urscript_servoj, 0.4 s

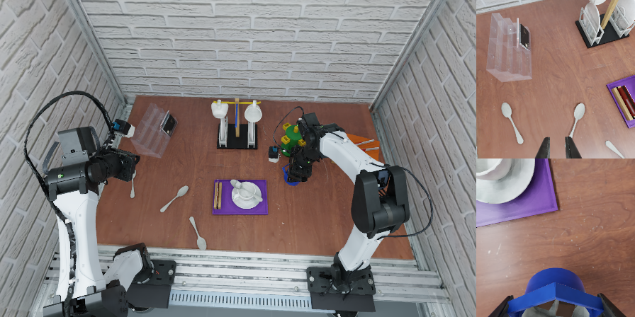R joints 17 101 77 -57 -14 -64, 330 -163 109, 6 28 -96, 99 -16 1, 67. L joints 18 55 69 -63 24 26, 250 312 289, 68 -20 -70, -29 -96 -1, 14. Camera -150 -5 932, 54 3 -84, 4 -100 -1
servoj([0.2917, 1.7654, 1.3479, -1.0013, -0.2519, -1.1094]) # right
rq_move(73) # right
servoj([0.3138, 0.9555, 1.1972, -1.1071, 0.4123, 0.4592]) # left
rq_move(217) # left

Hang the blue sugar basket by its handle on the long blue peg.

servoj([0.3309, 1.5211, 1.0299, -0.3833, -0.3623, -0.4314]) # right
rq_move(86) # right
